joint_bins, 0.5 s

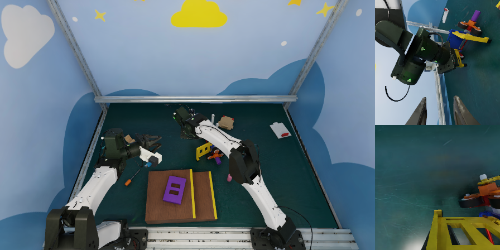R joints 42 143 133 -58 19 40, 467 27 81, 48 -2 -87, -4 -100 0, 17. L joints -1 69 40 4 53 99, 327 166 222, 53 -80 -26, -32 10 -94, 32. Camera -126 36 892, 63 1 -78, 0 -100 -1

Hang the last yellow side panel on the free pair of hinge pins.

128 128 124 132 128 128 0 128 128 128 128 128 128 87
